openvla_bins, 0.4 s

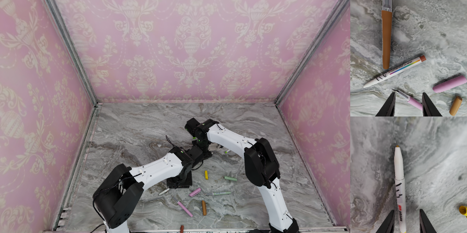R 123 204 962, -1 63 77, 32 74 -60, 31. L 15 300 836, -2 63 77, 100 -1 3, 34. Camera 891, 2 -63 -78

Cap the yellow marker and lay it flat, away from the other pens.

128 130 130 128 128 128 83 128 128 128 128 128 128 90
